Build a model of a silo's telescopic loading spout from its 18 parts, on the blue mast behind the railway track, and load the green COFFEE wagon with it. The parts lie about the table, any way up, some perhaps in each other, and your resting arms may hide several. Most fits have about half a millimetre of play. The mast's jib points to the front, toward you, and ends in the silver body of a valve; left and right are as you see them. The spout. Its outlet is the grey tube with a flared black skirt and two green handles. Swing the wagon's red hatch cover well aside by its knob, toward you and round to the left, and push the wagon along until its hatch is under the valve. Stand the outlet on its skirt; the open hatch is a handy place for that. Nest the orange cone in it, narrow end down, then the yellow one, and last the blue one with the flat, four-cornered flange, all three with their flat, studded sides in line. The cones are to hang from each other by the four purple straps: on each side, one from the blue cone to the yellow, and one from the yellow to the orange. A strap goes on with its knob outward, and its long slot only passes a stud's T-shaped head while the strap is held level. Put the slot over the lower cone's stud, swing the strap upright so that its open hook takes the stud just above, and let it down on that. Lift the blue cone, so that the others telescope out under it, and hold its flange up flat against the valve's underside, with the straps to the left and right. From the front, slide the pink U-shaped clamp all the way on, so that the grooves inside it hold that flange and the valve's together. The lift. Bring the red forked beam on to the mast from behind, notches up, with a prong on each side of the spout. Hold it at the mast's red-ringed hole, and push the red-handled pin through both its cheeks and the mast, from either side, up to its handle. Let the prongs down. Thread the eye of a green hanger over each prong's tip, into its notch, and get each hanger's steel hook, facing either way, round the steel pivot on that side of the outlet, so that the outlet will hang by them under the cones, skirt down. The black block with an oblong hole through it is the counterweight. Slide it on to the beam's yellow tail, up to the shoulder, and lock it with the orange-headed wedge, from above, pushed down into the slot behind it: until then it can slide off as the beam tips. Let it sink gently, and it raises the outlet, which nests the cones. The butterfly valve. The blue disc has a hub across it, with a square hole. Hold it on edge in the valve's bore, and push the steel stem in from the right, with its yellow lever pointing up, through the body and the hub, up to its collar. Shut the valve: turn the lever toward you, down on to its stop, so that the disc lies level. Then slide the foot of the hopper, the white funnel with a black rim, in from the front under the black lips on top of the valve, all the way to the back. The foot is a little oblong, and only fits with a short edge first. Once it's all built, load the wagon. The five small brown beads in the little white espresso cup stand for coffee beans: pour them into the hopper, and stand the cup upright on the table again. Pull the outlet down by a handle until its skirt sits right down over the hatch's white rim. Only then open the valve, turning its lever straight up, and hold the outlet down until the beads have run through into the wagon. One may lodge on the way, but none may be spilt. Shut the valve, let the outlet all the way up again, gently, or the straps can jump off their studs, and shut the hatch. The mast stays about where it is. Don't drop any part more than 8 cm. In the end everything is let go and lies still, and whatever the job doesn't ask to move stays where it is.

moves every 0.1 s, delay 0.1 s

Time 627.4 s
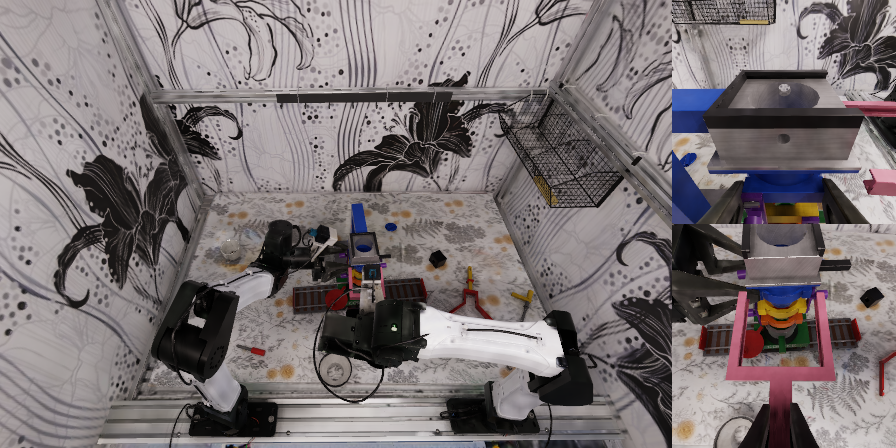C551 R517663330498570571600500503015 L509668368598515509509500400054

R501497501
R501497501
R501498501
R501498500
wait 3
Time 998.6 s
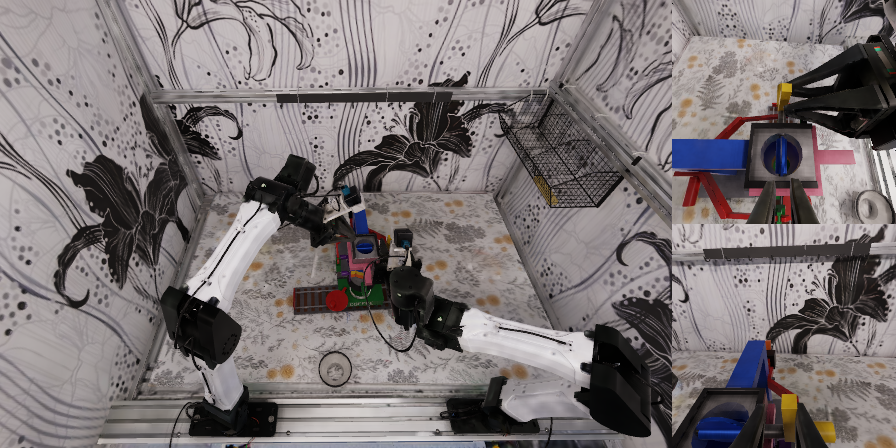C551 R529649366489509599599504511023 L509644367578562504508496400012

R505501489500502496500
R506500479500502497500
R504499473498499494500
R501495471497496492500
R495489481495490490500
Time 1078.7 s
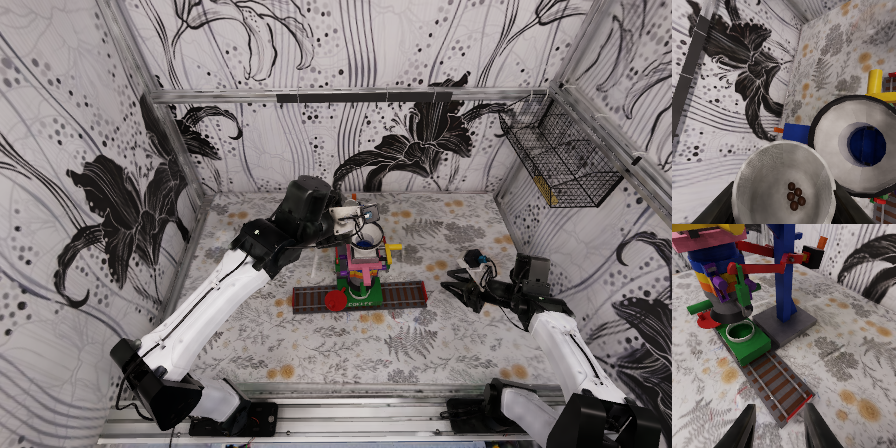C551 R568678357427542553559501581036 L506628371549551571521572434058

L497512506509493523490
L497511506509493522490
L496510507508493520490
L496508508508494519490
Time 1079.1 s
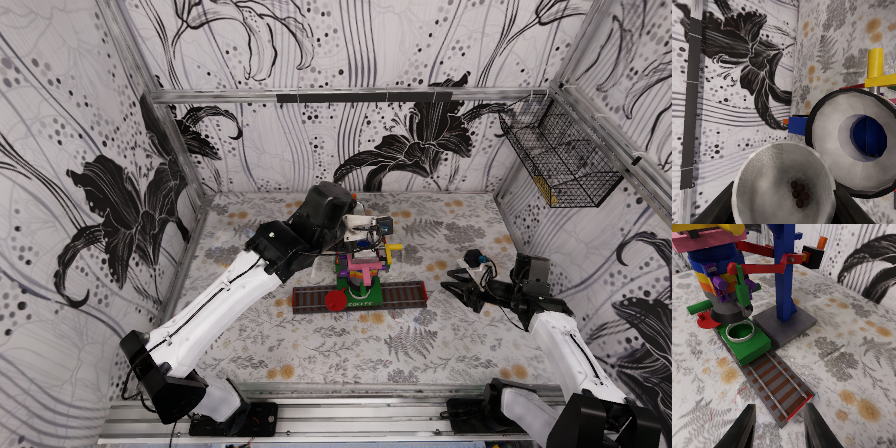C551 R568678357427542553559501581036 L508629370539552576507581441058

L496508508507494518490
L496507507507494517490
L496507506507495516490
L496508506507495515490
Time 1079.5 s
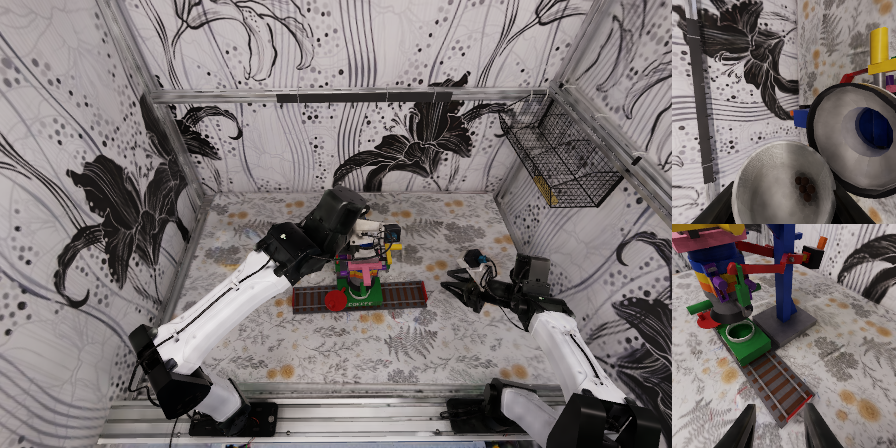C551 R568678357427542553559501581036 L509629370531551580495585447058

L496507507506495515490
L497508507506495515490
L498508507506495515490
L498508506506495515490
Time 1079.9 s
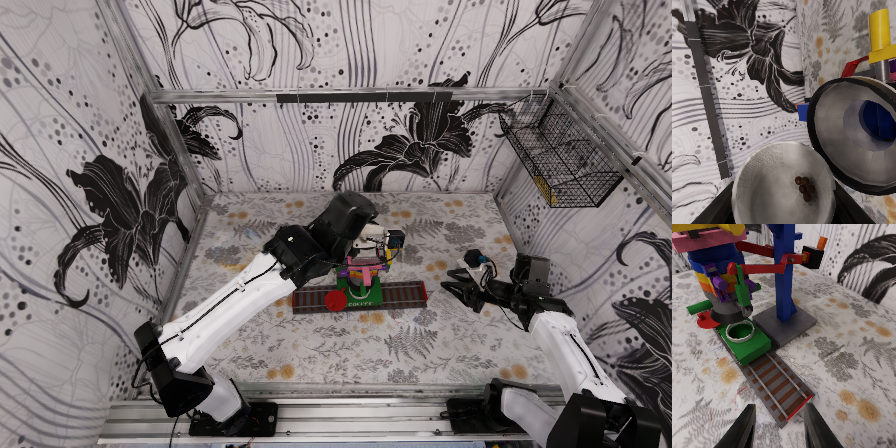C551 R568678357427542553559501581036 L510629370526549583486587453058

L498507505507495514490
L498506505507494514490
L497507505507494514490
L498508506507494515490
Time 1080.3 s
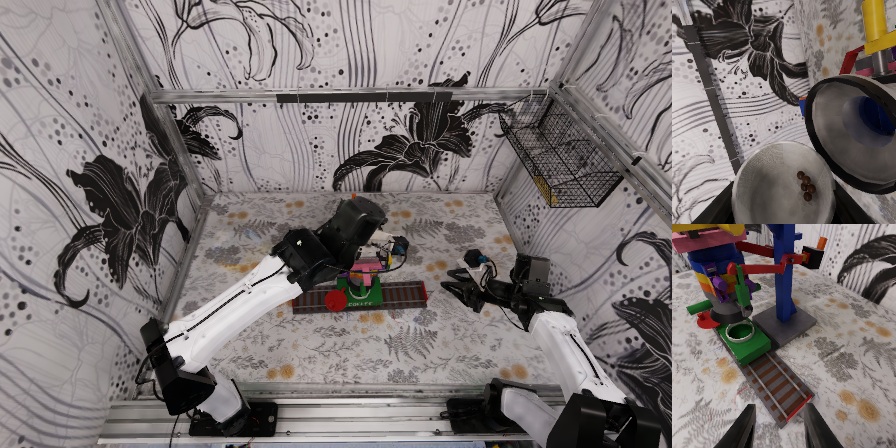C551 R568678357427542553559500581036 L511629369521547586477587457058

L498507507507495515490
L499507506508495515490
L499506506508495515490
L500506506509495515490
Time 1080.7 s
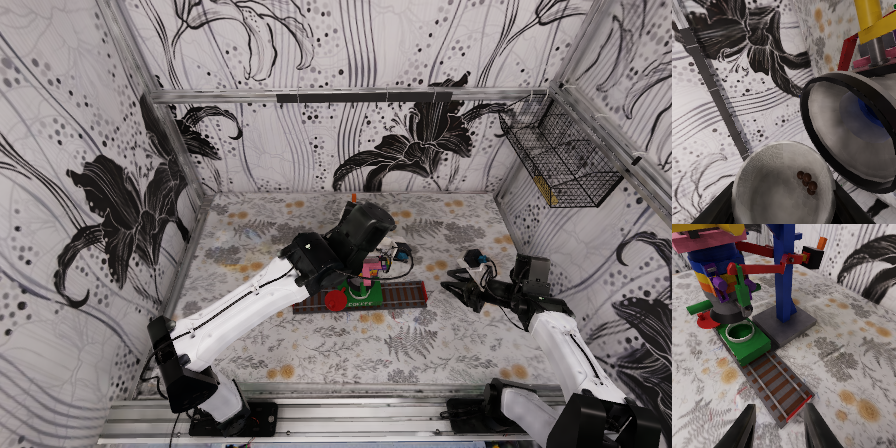C551 R568678357427542553559500581036 L512629368515544588466586462058

L500508506509494517490
L501509505509494518490
L501511505510494519490
L500511505510494520490
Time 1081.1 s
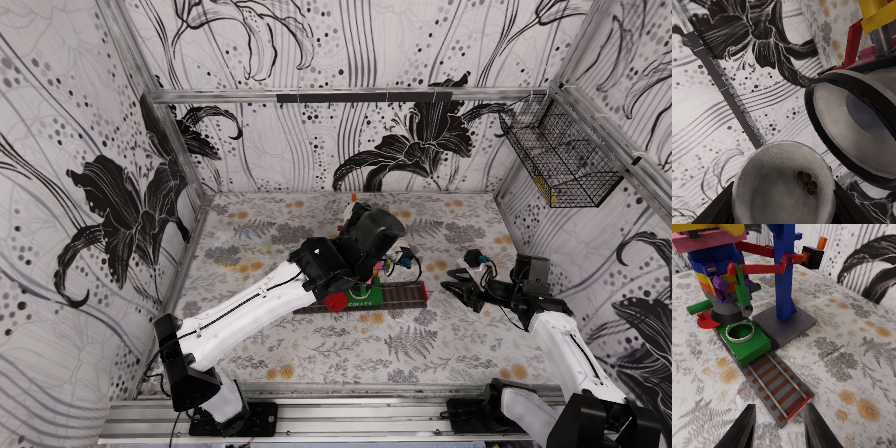C551 R568678357427542553559500581036 L514628368511539592456584469058

L499511505511494521490
L500511504511494521490
L499511505508494517490
L498511505505494512490
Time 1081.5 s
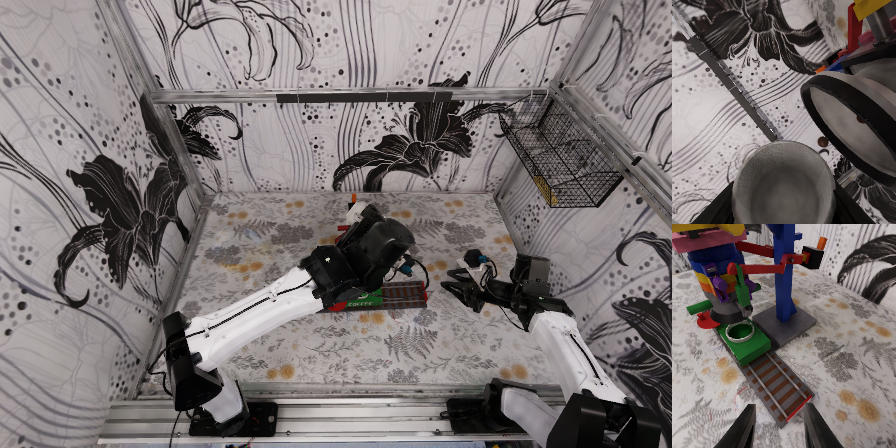C551 R568678357427542553559500581036 L515628367505532595443579477058

L496510506503494508490
L495510505503494506490
L496510505502494505490
L496511505502494504490
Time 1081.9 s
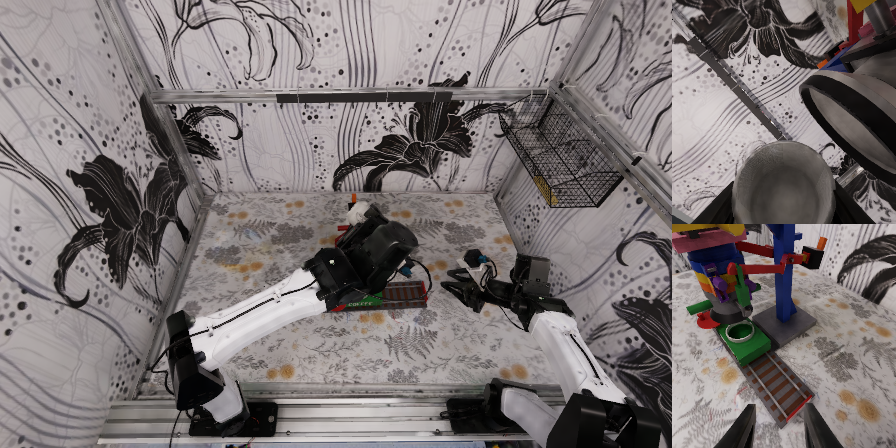C551 R568678357427542553559500581036 L515628368503529596440577478058

L497512504501495504490
L497510502500497503490
L498504501
hold
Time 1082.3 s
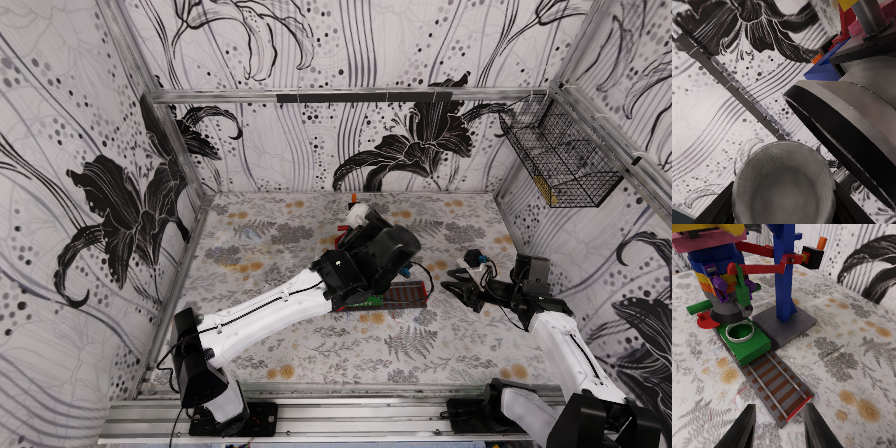C551 R568678357427542553559500581036 L515631369498529596438575476058

hold
hold
hold
hold
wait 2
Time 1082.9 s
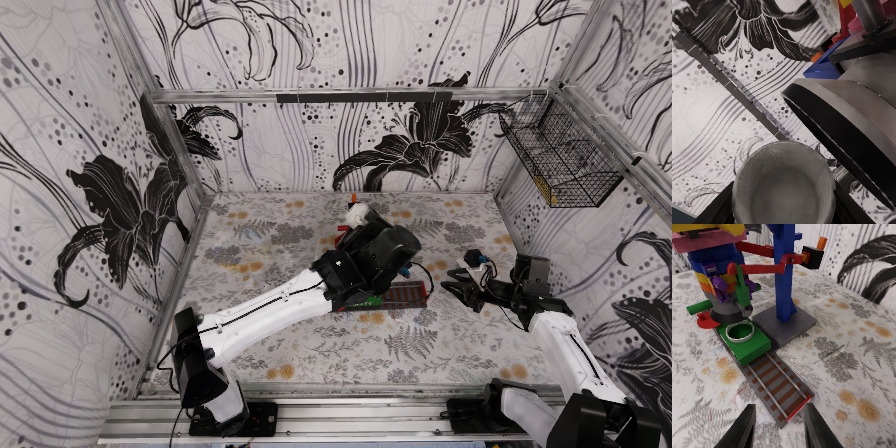C551 R568678357427542553559500581036 L514631369497528596438575476058

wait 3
L498499501497500493490
L495498502493500486490
L494497502490501480490
L492494504488501476490
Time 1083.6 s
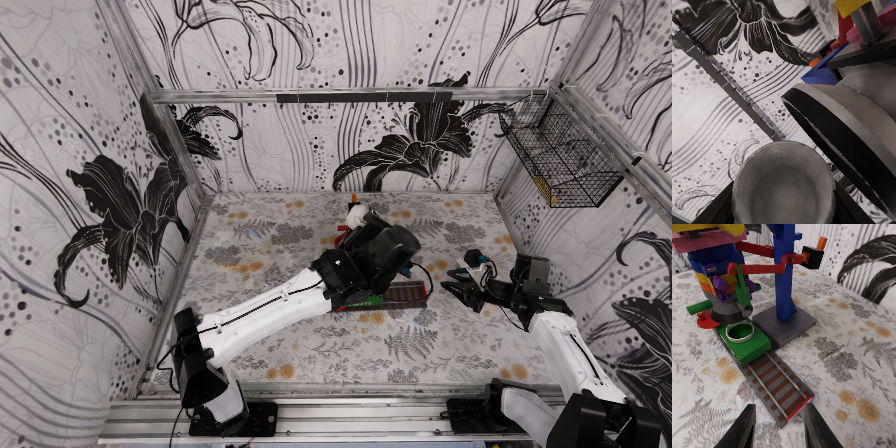C551 R568678357427542553559500581036 L514631369499531595443578474058

L491495503487501474490
L492494501487502473490
L492493498487503473490
L493490497487503472490
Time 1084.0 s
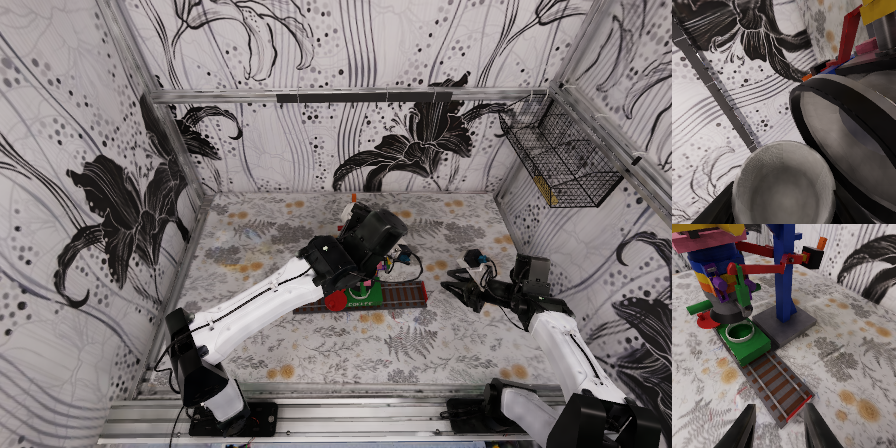C551 R568678357427542553559500581036 L512633372506542590461584463058

L494489497487503471490
L495489497488503471490
L495490497488503471490
L496491497488503471490
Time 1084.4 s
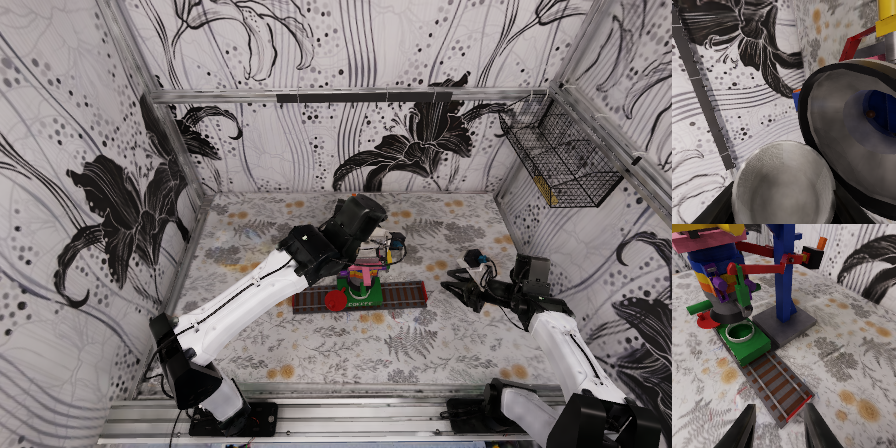C551 R568678357427542553559500581036 L508632373516550585482586452058

L495482513494504474490
L494473529500504477490
L495461543507504480490
L499448551512504482490
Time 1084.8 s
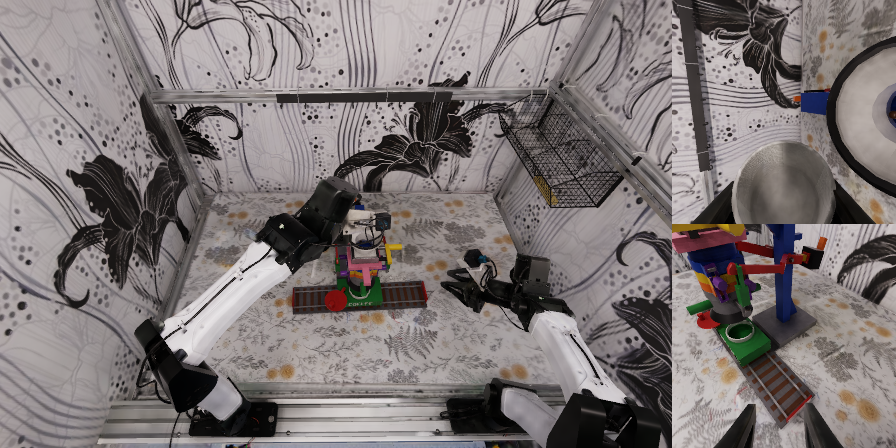C551 R568678357427542553559500581036 L503630379525552582502584446058

L503452550512504484490
L502463546510504487490
L498474541508503490490
L500481527506503493490
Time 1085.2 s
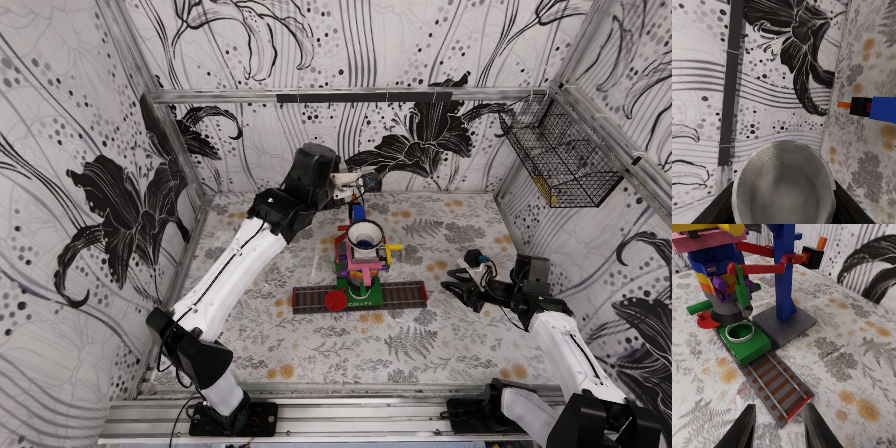C551 R568678357427542553559500581036 L499619395529541587516587454058

L497489526504501492490
L492496527501499491490
L486499534500497489490
L490498528501498491490
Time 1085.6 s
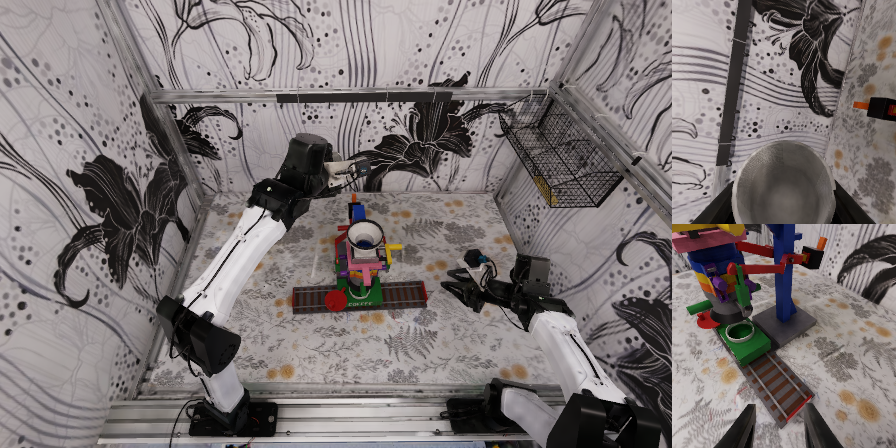C551 R568678357427542553559500581036 L495620404527540588522586454058

L490504524499497490490
L490507521498497489490
L485512524497495488490
L487509521498496490490
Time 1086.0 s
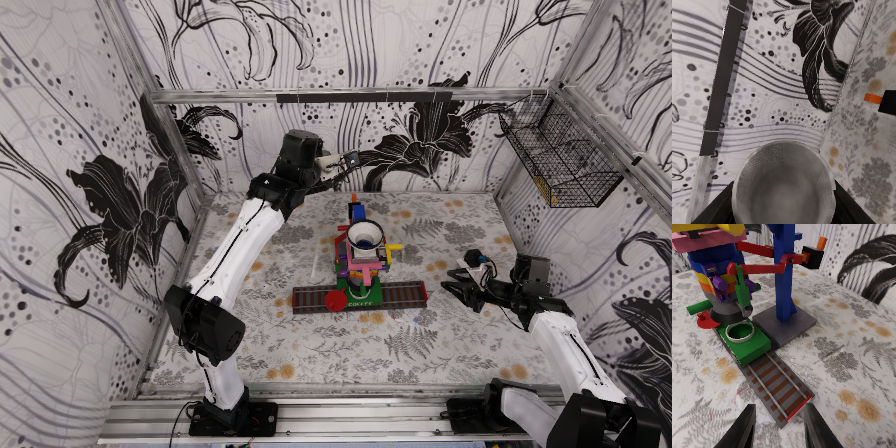C551 R568678357427542553559500581036 L490625411524542587531582452058

L487516519497495491490
L488522517496495490490
L484529519495494489490
L487524517496495491490
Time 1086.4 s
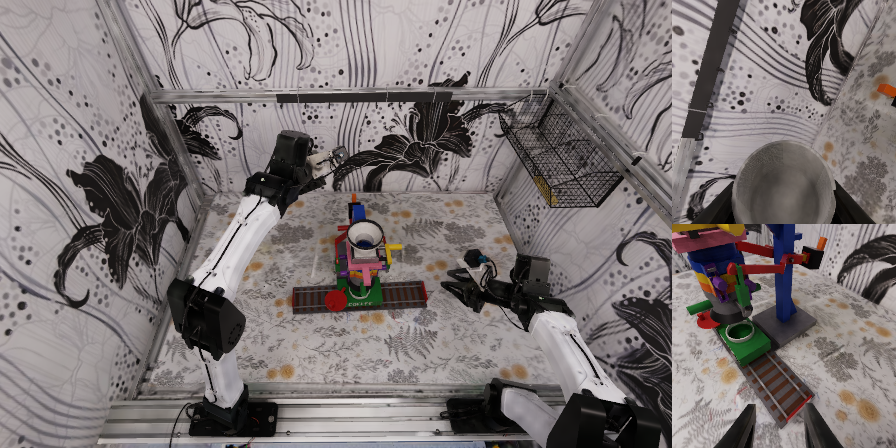C551 R568678357427542553559500581036 L483631416519545587541577451058

L485526516496495491490
L484527514496494490490
L480530515495492488490
L484522513497494490490
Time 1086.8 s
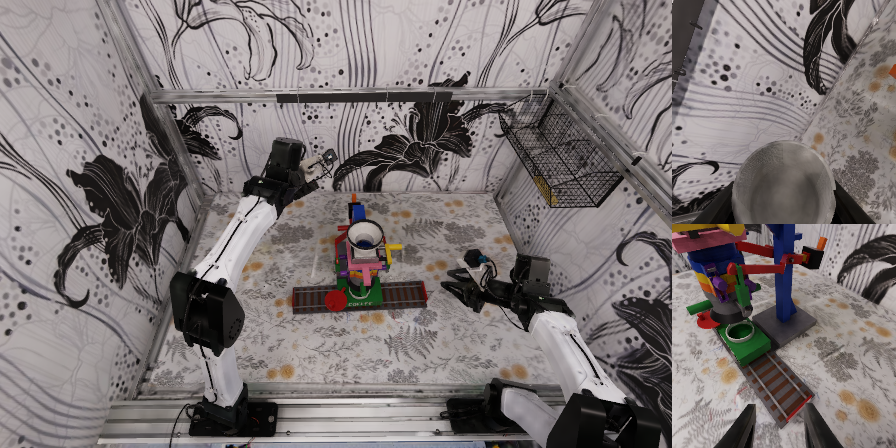C551 R568678357427542553559500581036 L477640420514550585550570450058

L484523512498494490490
L484526510497494489490
L479532510496492488490
L484522509498494490490
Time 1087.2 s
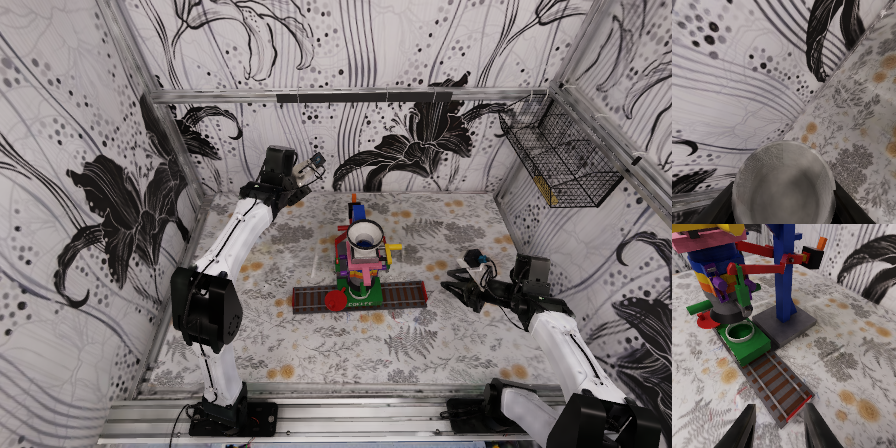C551 R568678357427542553559500581036 L469650422510554583561563452058

L483523509499493490490
L482526508499493489490
L477532507499491488490
L481523506500493490490
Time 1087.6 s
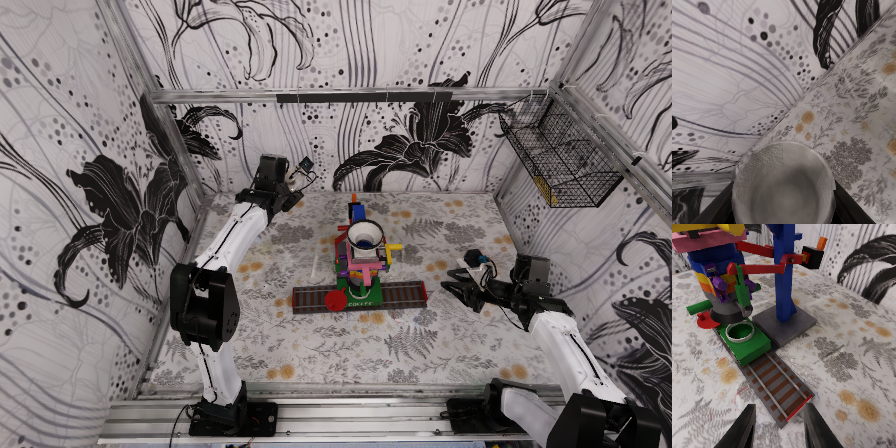C551 R568678357427542553559500581036 L462659423506558582570556456058

L481521505501492489490
L481519505502492488490
L476526504502490487490
L481518503502493490490
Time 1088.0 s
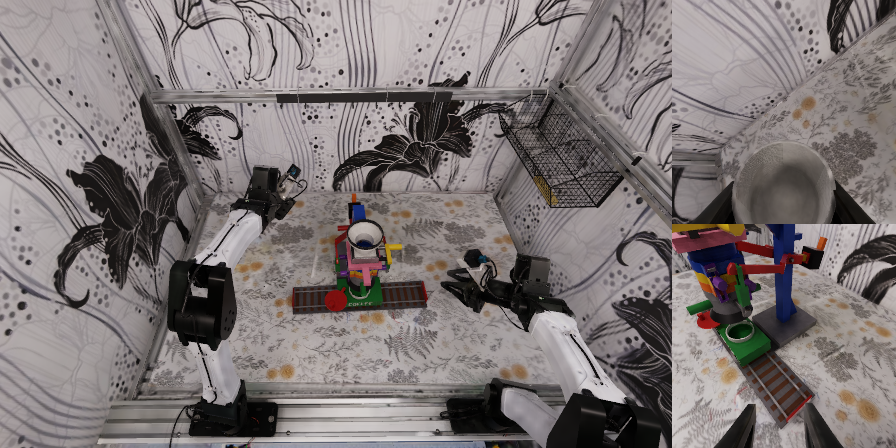C551 R568678357427542553559500581036 L455668423502560580579548462058

L480516503504493489490
L480516502506492488490
L474522500506490487490
L480513500505493490490
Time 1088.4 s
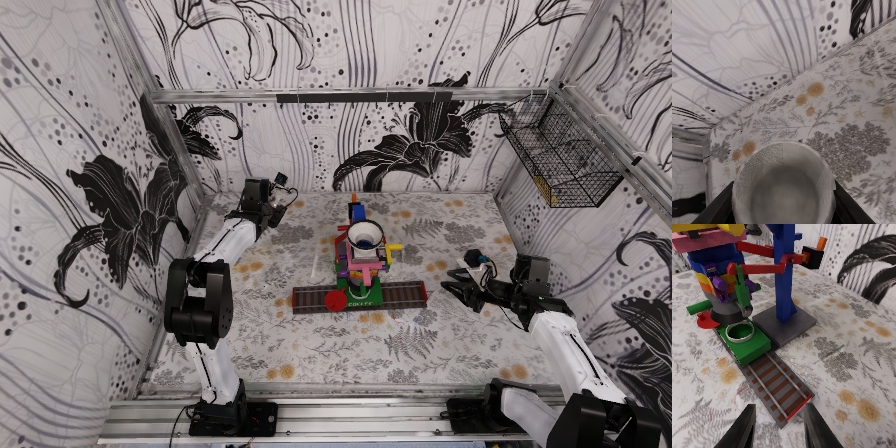C551 R568678357427542553559500581036 L446678422498561579587540471058

L480507501508493489490
L479506501510492488490
L475513497510491487490
L469513494511490487490
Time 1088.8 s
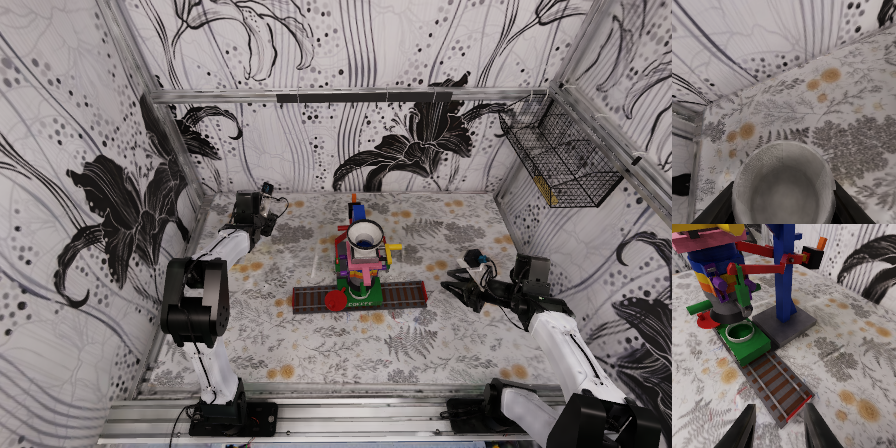C551 R568678357427542553559500581036 L438687420494561579593532482058

L468508494515489487490
L473502496516491488490
L473497495519492488490
L472493495522492488490
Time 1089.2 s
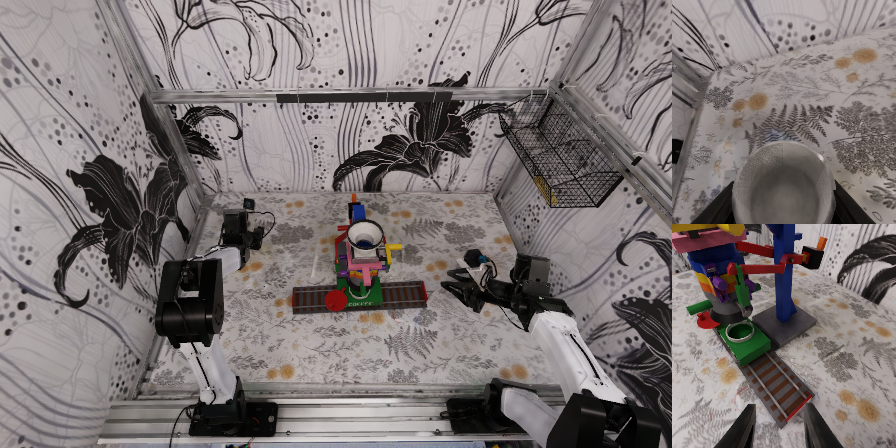C551 R568678357427542553559500581036 L427697414488558581597523498058

L477491496521494490490
L476491495522494491490
L476492494525495492490
L478502492523496494490
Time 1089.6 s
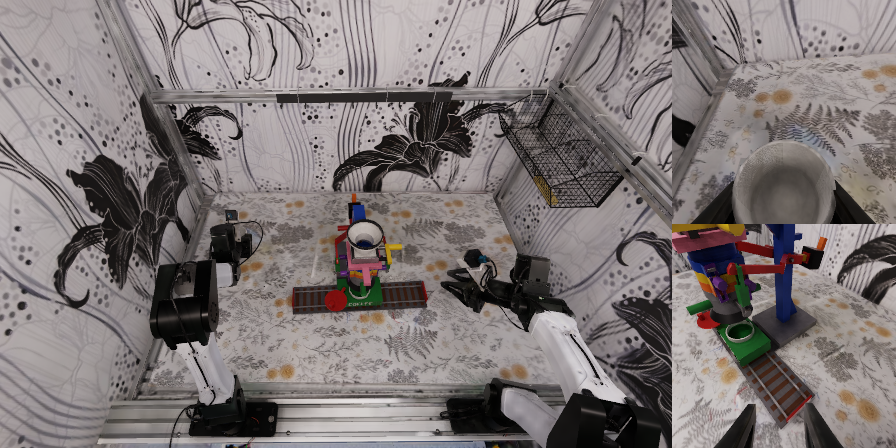C551 R568678357427542553559500581036 L418699410484546587598513511058

L481508492519497495490
L488504497517499497490
L494494501517501499490
L498492503514502500490
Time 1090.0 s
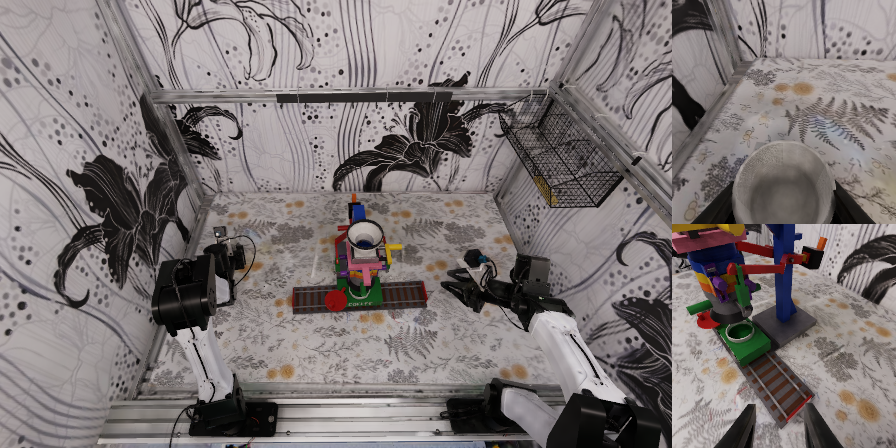C551 R568678357427542553559500581036 L411707406479537590598506520058

L501494503511503501490
L502498502508503501490
L502501500506503501490
L502503499504503500490
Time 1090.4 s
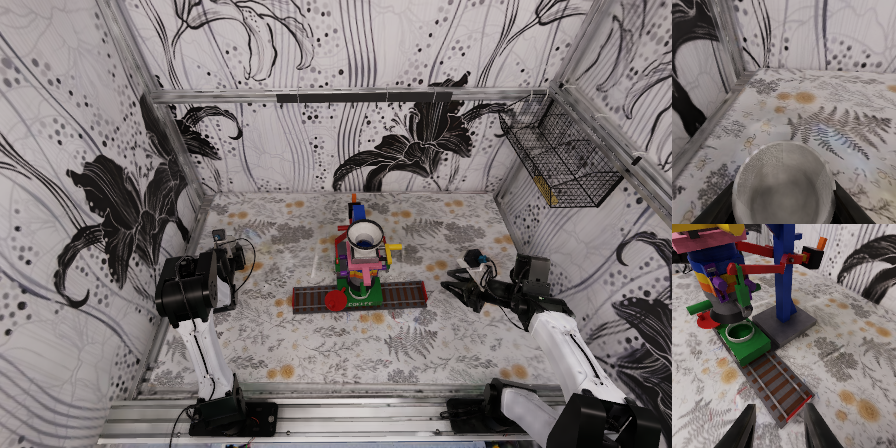C551 R568678357427542553559500581036 L410708407479530593598504521058

L502503499504503500490
L502505499503503500490
L502504499503503501490
L501501499503503501490
